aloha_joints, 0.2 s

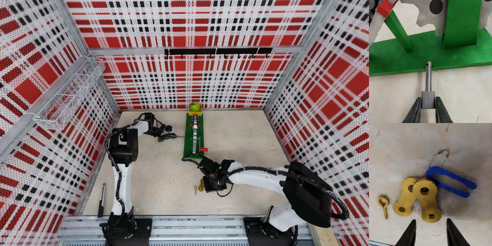R joints 53 96 50 -39 -3 45, 165 -73 27, 2 12 -99, 13 -98 -11, 38. L joints -3 138 100 -37 60 90, 474 128 47, 6 -87 -48, -97 7 -25, 18. Camera -50 52 806, 64 0 -77, -1 -100 -1
[-0.061, 2.409, 1.738, -0.645, 1.053, 1.575, 0.19, 0.927, 1.667, 0.881, -0.687, -0.049, 0.793, 0.41]

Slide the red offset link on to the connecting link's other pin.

[-0.061, 2.409, 1.738, -0.645, 1.053, 1.575, 0.03, 0.930, 1.689, 0.870, -0.649, -0.044, 0.792, 0.39]
